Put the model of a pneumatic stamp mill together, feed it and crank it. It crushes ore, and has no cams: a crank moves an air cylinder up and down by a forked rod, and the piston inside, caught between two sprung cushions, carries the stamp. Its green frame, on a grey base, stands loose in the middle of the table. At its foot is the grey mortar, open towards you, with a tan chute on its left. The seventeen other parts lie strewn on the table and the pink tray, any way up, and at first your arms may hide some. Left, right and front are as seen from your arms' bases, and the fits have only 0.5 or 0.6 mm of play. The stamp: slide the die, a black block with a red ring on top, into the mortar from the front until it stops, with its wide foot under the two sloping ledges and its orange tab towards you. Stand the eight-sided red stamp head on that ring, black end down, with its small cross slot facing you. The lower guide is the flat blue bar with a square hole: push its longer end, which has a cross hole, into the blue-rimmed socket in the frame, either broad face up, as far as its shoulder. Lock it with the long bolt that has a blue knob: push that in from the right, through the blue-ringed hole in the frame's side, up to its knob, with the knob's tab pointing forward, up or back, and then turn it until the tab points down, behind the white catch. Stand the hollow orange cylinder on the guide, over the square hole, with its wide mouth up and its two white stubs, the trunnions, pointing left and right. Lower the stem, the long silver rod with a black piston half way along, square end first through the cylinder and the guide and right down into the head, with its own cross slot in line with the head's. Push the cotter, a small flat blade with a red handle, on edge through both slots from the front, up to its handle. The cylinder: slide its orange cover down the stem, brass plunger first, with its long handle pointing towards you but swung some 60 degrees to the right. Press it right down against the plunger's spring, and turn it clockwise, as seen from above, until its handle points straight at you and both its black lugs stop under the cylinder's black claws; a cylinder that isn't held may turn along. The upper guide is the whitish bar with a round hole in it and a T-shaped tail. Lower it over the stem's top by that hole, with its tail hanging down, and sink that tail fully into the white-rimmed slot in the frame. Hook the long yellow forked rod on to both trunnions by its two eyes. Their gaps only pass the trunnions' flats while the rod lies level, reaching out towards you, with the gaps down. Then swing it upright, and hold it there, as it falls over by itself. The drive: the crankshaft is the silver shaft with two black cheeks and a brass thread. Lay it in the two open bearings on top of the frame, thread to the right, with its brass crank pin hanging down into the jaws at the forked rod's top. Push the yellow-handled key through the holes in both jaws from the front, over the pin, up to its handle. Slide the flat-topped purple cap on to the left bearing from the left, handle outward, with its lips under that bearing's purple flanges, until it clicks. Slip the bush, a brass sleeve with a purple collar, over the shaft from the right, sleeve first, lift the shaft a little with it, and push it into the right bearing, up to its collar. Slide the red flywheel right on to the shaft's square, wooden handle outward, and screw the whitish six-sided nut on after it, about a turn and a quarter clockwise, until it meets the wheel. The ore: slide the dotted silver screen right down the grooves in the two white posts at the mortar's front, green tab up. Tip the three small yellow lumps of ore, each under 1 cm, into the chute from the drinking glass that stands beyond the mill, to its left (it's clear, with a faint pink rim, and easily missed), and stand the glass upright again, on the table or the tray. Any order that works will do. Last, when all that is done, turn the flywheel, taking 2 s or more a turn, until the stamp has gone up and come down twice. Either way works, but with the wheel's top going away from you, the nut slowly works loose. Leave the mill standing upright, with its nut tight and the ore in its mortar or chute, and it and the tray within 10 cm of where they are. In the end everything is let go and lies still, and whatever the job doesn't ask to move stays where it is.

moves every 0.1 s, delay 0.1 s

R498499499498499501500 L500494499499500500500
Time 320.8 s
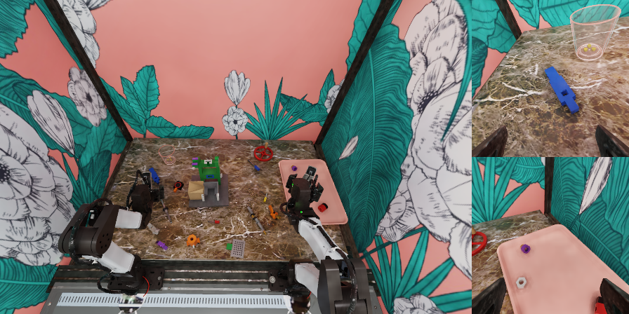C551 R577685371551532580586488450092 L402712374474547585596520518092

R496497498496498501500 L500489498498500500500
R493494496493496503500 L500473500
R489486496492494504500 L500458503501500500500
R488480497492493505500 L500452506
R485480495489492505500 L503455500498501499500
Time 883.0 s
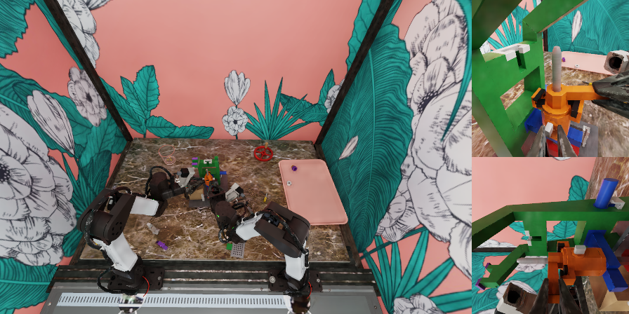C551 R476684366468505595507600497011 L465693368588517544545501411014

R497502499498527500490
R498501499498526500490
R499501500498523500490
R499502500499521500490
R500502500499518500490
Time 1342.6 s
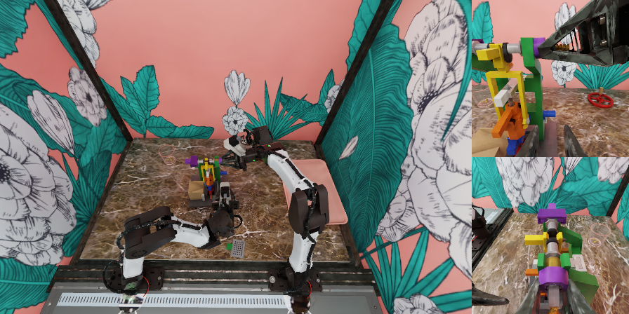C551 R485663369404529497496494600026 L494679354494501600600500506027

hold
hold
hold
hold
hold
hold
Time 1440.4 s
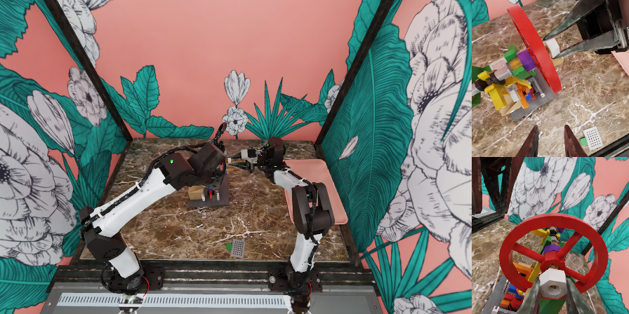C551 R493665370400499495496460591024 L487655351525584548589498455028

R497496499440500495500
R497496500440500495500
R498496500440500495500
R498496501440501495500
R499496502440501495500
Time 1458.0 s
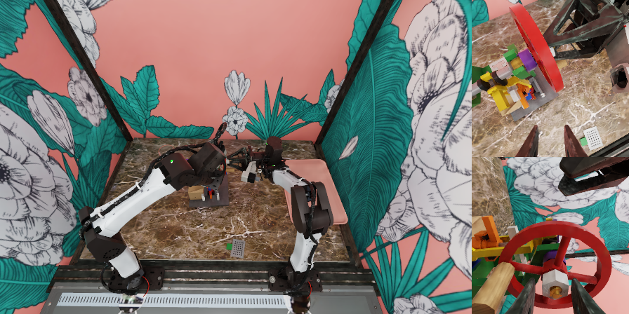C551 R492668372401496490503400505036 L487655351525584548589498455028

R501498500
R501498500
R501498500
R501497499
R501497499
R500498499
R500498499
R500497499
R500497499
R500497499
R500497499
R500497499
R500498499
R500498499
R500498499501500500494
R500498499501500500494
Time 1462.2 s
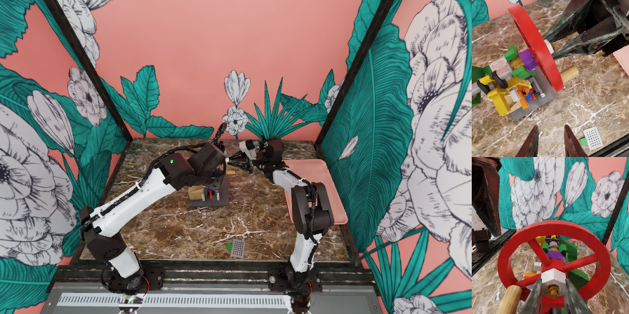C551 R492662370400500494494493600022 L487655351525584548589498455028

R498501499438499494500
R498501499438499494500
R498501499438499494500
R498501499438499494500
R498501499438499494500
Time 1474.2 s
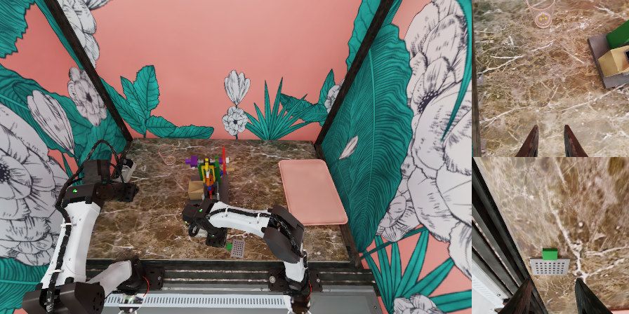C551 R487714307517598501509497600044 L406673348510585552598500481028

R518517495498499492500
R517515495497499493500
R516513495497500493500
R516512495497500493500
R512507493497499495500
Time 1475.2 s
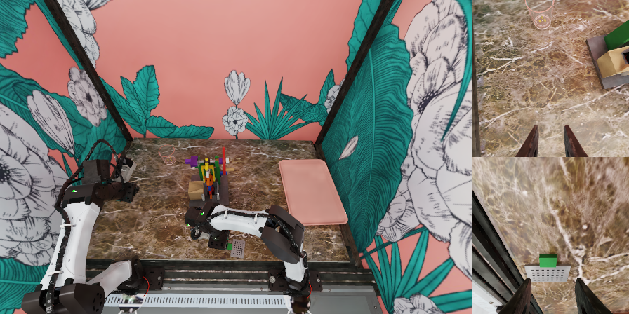C551 R490719307519598503508496600044 L407672348511585552598499480028

R510501494497500496500
R510501493497500496500
R510501493497500496500
R510501493497500496500
R510501494497500496500
R511501494497500496500
R510500494498500496500
R510500494498500496500
R509500495498500496500
R509500495498500496500
R509500494497500496500
R509500494497500496500
R509500494497500496500
R509500495498500496500
R509500495498500496500
R509500495498500496500
R509500495498500496500
R508500495498500497500
R508500495498500497500
R508500495498500497500
R508500496498500497500
R507499496498500497500
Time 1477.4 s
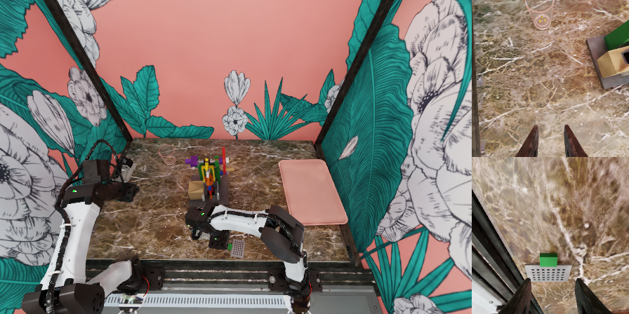C551 R490719307520598502508496600044 L407672348511585552598499481028

R507499496498500497500
R506499496
R505499497
R505499497
R504499497
R504499497
R504499497
R504499497
R504499497
R503499497
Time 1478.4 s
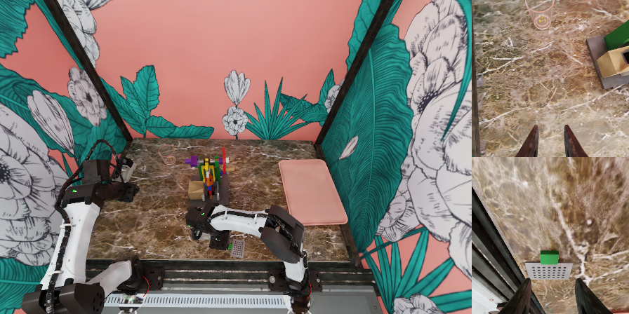C551 R491719306521598502507497600044 L407672348511585552598499481028

R502500498
hold
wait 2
R501505499
R501510499499501500500
R501516498
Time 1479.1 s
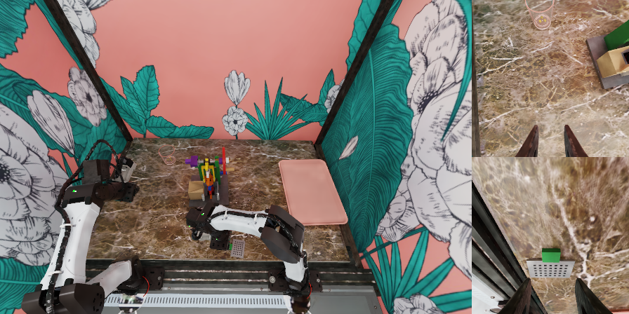C551 R492719306523597501508498600044 L407672348511585552598499481028

R499519499500502500500
R497517500
R497516501
R497516501
R498516501
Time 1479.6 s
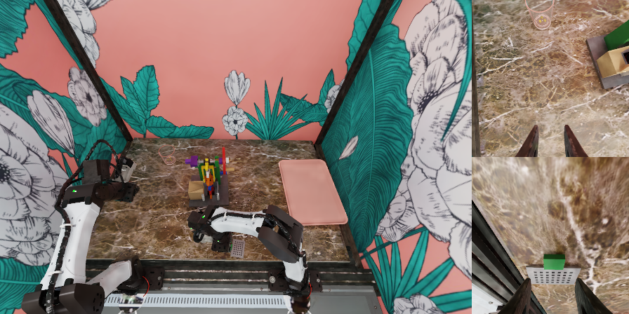C551 R494723305523597500508498600044 L407672348511585552598499481028

R498516501
R497513502
R497513502
R498514502
R499512501
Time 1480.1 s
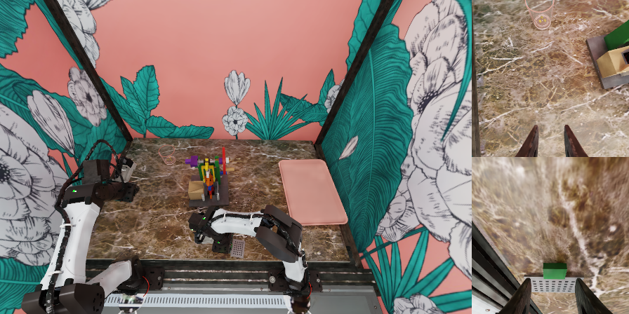C551 R494726305523597500508498600044 L407672348511585552598499481028

R499510501
R497507502
R498507502
R498507501
R498507501
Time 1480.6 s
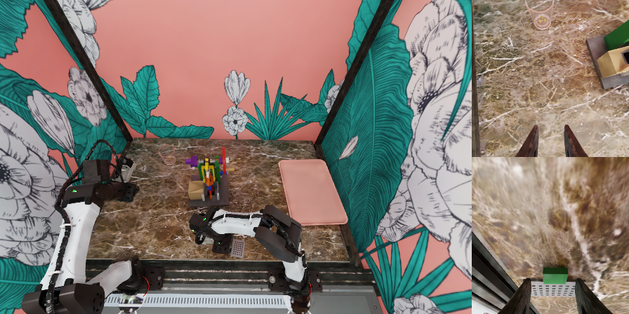C551 R494727305523597500508498600044 L407672348511585552598499481028

R499507501
R499507501
R499507501
R499506501
R499506501
R499506501
R499505501
R499505501
R499504501
R499504501
R499503501
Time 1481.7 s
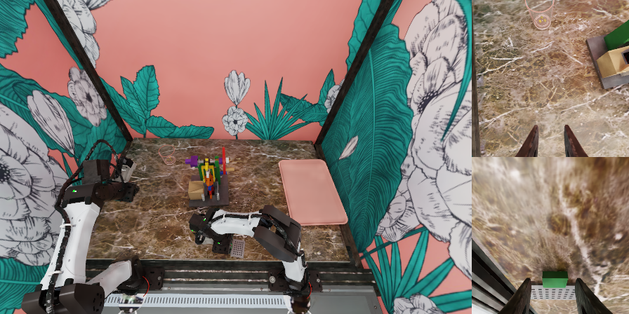C551 R494728305523597500508498600044 L407672348511585552598499481028

R499502501
R499502501
R499502501
R499502500
R499502500
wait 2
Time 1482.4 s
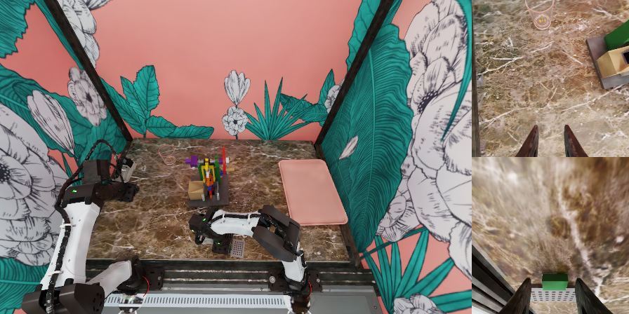C551 R493729305523597500509498600044 L407672348511585552598499481028

R500501501500500500460
R501501500500500500460
R501500500500500500477
R501500500500500500478
R501500500500500500478
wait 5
R500494500
R500488500
R500479500
R500471500
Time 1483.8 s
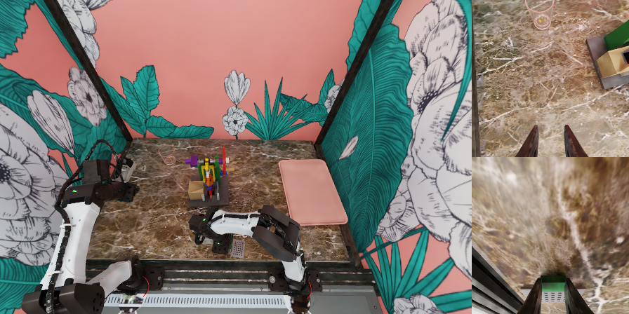C551 R494729305523597500509498600023 L407672348511585552598499481028

R498470501
R497471502
R498477501
R499481500
R497484501
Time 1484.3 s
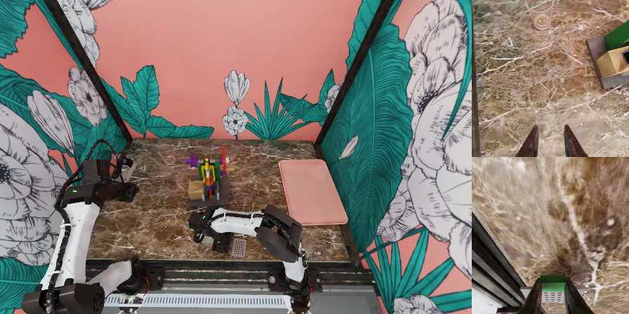C551 R494724305525597499509499600023 L407672348511585552598499481028

R496484502
R495485502
R495485502501500503490
R495485502501500503490
R495485502501500503490
R495485502501500503490
R495485502501500503490
R495487502
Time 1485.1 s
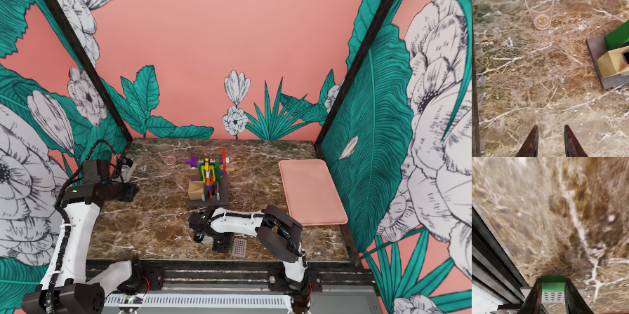C551 R494723305525597499509499600023 L407672348511585552598499481028

R498492501
R500497500
hold
hold
hold
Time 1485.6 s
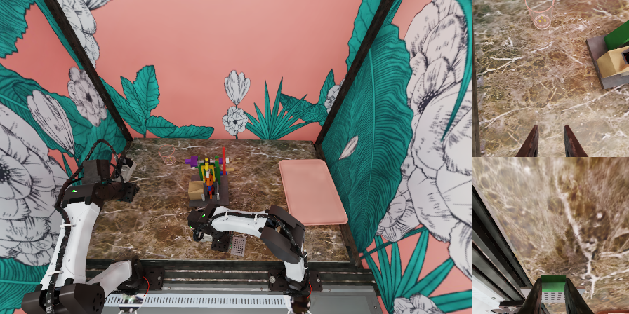C551 R493720305523597500509498600023 L407672348511585552598499481028

hold
R501501503502501501490 L502503501501502499500
R501502506504502502490 L505506501503504498500
R499499511508506506490 L512514502507510495500
R497497515512510509490 L518522503510515493500
R494495520516513512490 L522524504514519491500
R491495524518515514490 L524520506517521490500
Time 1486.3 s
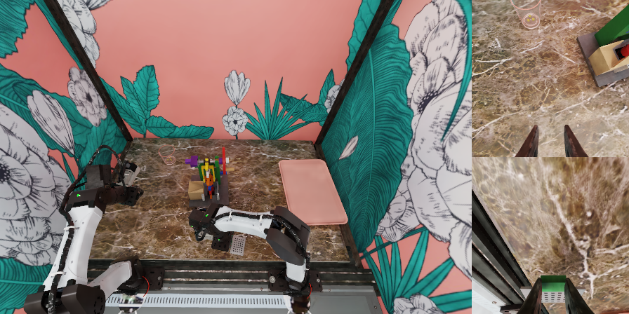C551 R493719306517598504514494599023 L410678346520582553596494472028

R487495524520516516490 L526518508519522489500
R485495524520516517490 L528517508520523489500
R483494525521516517490 L528519508519523488500
R482492526521516518490 L528521508519524488500
R482491527521517518490 L529520507519524488500
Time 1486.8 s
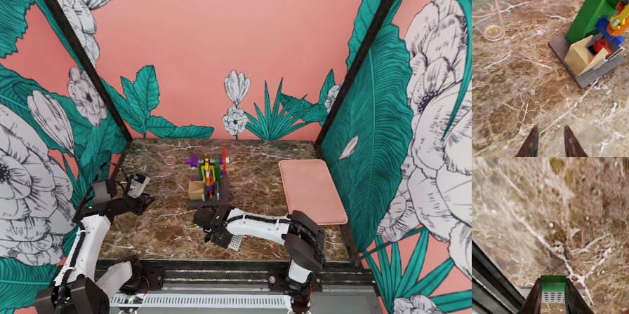C551 R489715314502598522534479592023 L418690346544570556585486450028

R481490527522517519490 L529520506520524488500
R480488527522517520490 L531517504521524488500
R480487527522517520490 L532515503522525487500
R479485527522517521490 L532515502522525487500
R479484528522517521490 L531514500522525487500
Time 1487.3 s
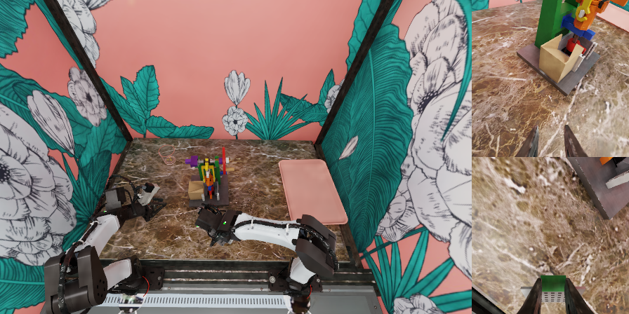C551 R485712321491590542554469578023 L427702346568553550567483428028

R479482528523518522490 L529513499522523487500
R479481528523518522490 L527511499523522487500
R480482528523518522490 L524508498521520488500
R481483528523518521490 L521505497520518489500
R482482529523519522490 L516498500520515491500
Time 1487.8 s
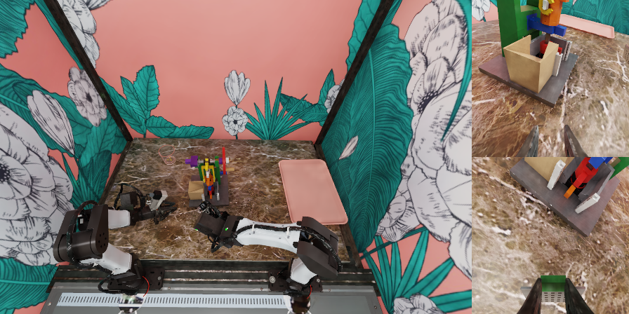C551 R480708328485579559571466562023 L434712346584537539547485413028

R482481528523519522490 L513495502519513493500
R482483528523519522490 L509492502516510494500
R483484527523519521490 L507491502513508495500
R485482526524519522490 L504491500509506496500
R486479526524520523490 L503493497505505497500
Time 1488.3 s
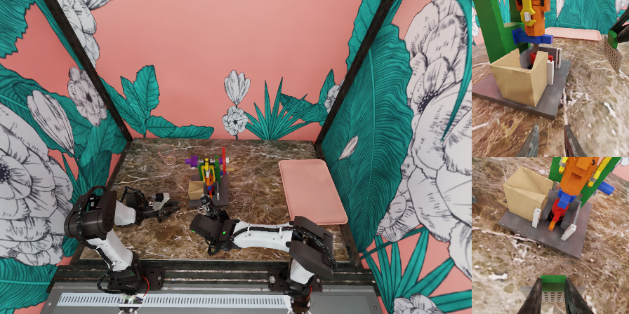C551 R475703338485559579588472538023 L438714348591525533535499406028

R488477524523519523490 L502495496503503498500
R489475523523519523490 L502498495501502498500
R491476520521517521490 L501499494
R493478518519515520490 L501499494499501498500
R494480518516512517490 L501499494498501498500
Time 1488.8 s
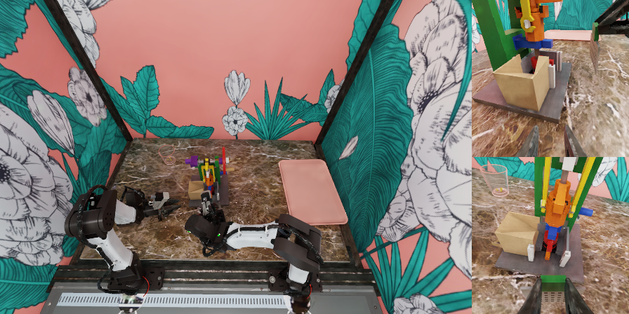C551 R471697346490540591597482518023 L438713349591523533533503406028

R495483519513510514490 L501499494498501498500
R497487516510508511490 L501499494
R498489516508507509490 L500499494
R499489517507506508490 L500499493498501498500
R498489517506506507490 L500499493498501498500
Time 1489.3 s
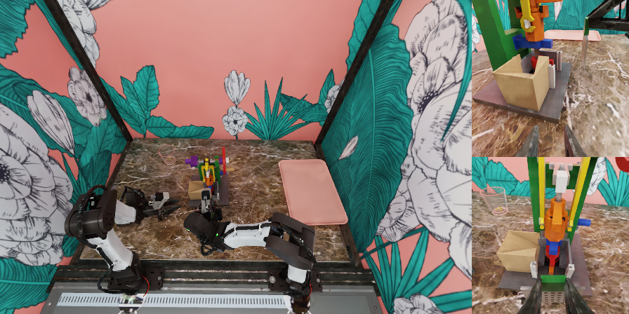C551 R470695350492532594599490512023 L438713349591523533533502406028

R497490517506505506490 L501499493
R496490513506504506490 L501499494
R496492513505503506490 L501500492498501498500
R496492513505503506490 L501501490497501498500
R496493512505503506490 L501501490497501498500
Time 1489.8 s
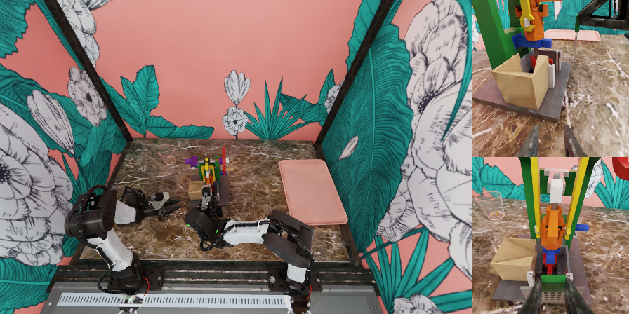C551 R470694354494530595599490509023 L438713349592524533533502406028

R495493510504502506490 L501501490497501498500
R494492507504502507490 L501500491498501498500
R494492506504502507490 L502500491
R494492506504502507490 L502500491
R495493506504502507490 L501500491
R495493506504502507490 L501500491
R495493506504502507490 L501500491
R495493506504502507490 L502500491
R495493506504502507490 L501500491
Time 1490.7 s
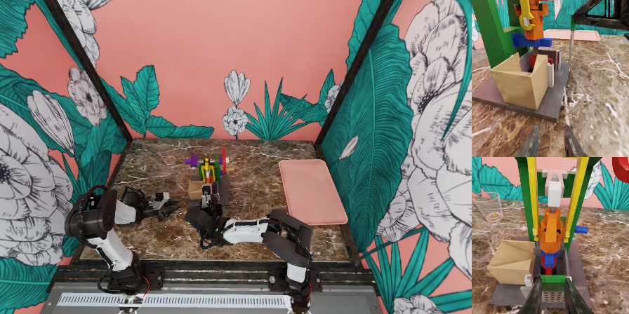C551 R470694355495530595599490509023 L438713348592524532533501406028

R495493505504502506490 L501500491
R497493504503502505490 L501500491
R498493503503502504490 L501500491
R499493502503502504490 L502500491
R500494502503502503490 L502500491
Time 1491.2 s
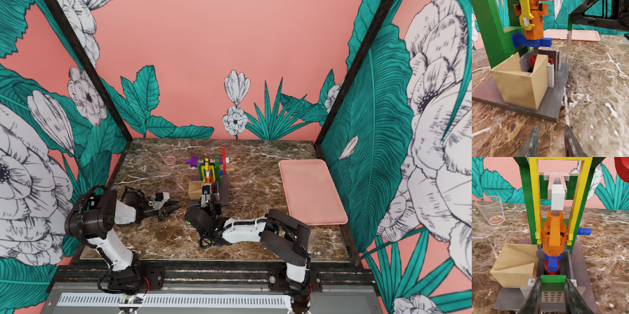C551 R469694356494528596599492508023 L438713348592524532533501406028

R500495502502502503490 L501500491
R501495502502502502490 L501500491
R501495502502502502490 L501500491
R501496502502502502490 L502500491
R501496502502502502490 L501500491
R501496502502502502490 L501500491
R501496502502502502490 L501500491
R501496502502502502490 L501500491
R501496502502502502490 L501500491
R501496501 L502500491
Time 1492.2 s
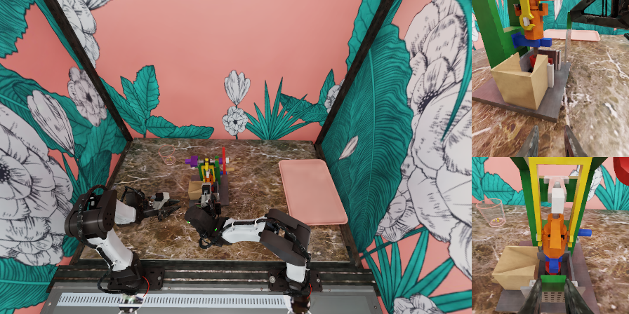C551 R469693356494527596600494508023 L438713348592524532533501406028

R501497501 L502500491
L501500491
L501500491
L501500491
R500499501 L502500491
R500499503 L501500491
R500499504 L501500491
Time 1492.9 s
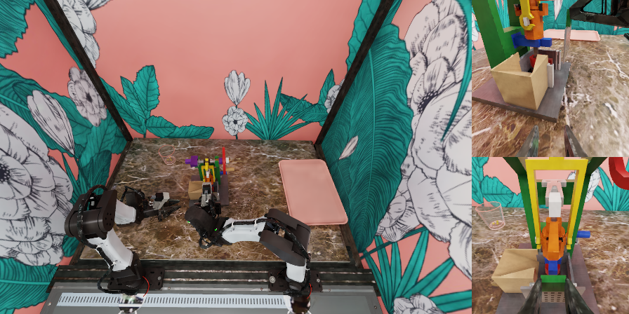C551 R469692357495526596600495507023 L438713348592524532533501406028

R500500505 L501500491
R499501505 L501500491
R498501505 L501500491
R497501505 L502500491
R497501505499499500490 L502500491
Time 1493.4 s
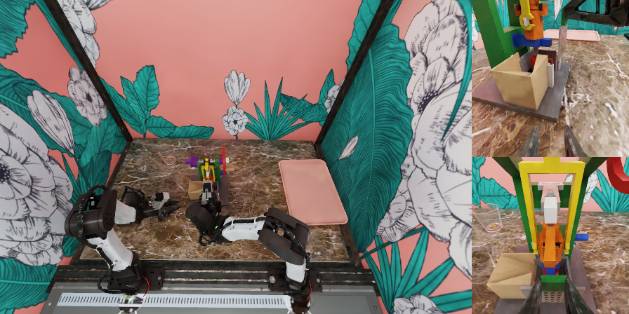C551 R470692359497526597600495505023 L438713348592524532533501406028

R497501505 L501500491
R496502505 L501500491
R496503505498498499490 L501500491
R496504504498497499490 L502500491
R495504504498497499490 L501500491
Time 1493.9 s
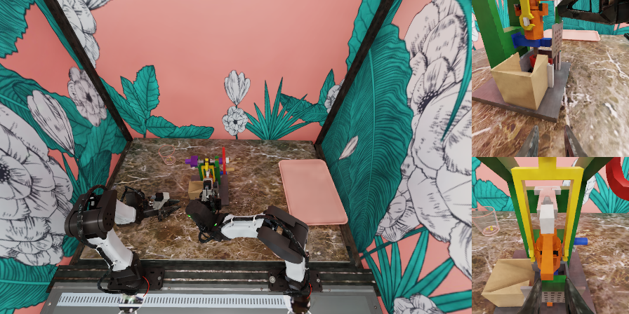C551 R470691362498525597600495503023 L438713348592524532533501406028

R496504503498497499490 L501500491
R495504501498497500490 L501500491
R495503500498497500490 L502500491
R495503499498497500490 L502500491
R495503499498497500490 L501500491
